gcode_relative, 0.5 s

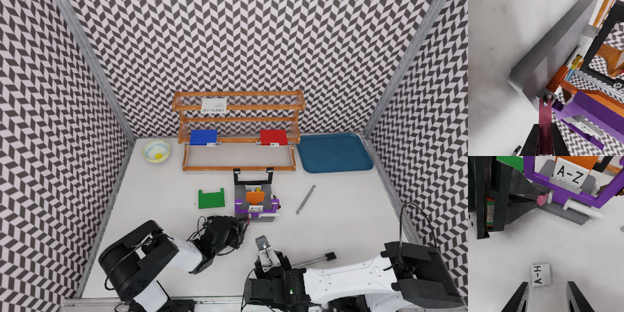R 142 -23 71, 75 15 -64, 32 -93 17, 40. L 268 39 51, 65 -61 -46, 57 -1 82, 13. Camera -104 64 875, 64 1 -77, -1 -100 -2

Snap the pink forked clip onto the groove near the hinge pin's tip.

T1 G91 G1 X0.0 Y0.0 Z0.0 A0.0 B0.0 C0.0 S40.4
T2 G91 G1 X-16.7 Y-0.3 Z8.4 A-0.9 B-0.1 C-1.2 S0.0
